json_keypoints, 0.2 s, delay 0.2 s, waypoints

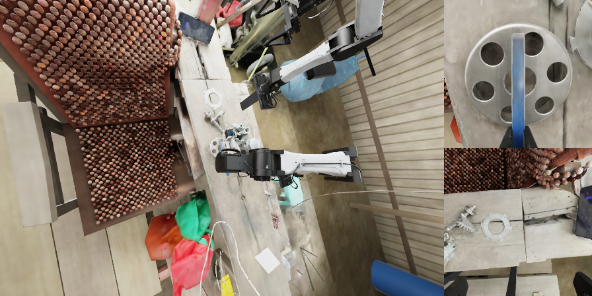R 274 -276 307, 49 0 -87, -1 -100 -1, 95. L 378 86 54, -8 -19 -98, -100 3 7, 10. Camera 653 65 589, -45 -4 -89, -87 23 43
{"right": {"points": [215.3, -276.4, 411.9, 274.5, -219.0, 307.5, 273.4, -333.6, 306.8]}, "left": {"points": [386.6, 108.1, 171.4, 362.4, 86.1, 54.9, 392.6, 85.0, 52.8]}}

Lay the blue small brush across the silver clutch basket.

{"right": {"points": [215.3, -276.4, 412.0, 274.5, -219.0, 307.6, 273.3, -333.6, 306.9]}, "left": {"points": [371.6, 69.3, 160.6, 363.6, 44.3, 43.1, 383.5, 46.1, 43.1]}}
